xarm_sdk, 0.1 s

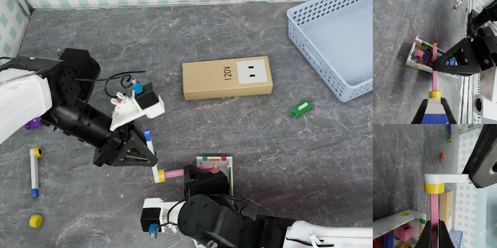R 219 64 100, 76 46 -46, 48 7 87, 9. L 235 138 142, -19 -73 -66, -85 -21 48, 16. Camera -1 5 713, 47 11 -88, 6 -99 -9
right.set_servo_cartesian([218.9, 64.2, 100.5, 117.7, -9.7, 115.8])
right.set_gripper_position(79)
left.set_servo_cartesian([235.3, 137.8, 142.0, 143.8, -35.4, -53.1])
left.set_gripper_position(148)

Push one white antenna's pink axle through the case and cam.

right.set_gripper_position(180)
left.set_servo_cartesian([233.8, 137.6, 142.1, 143.1, -35.2, -52.7])
left.set_gripper_position(86)
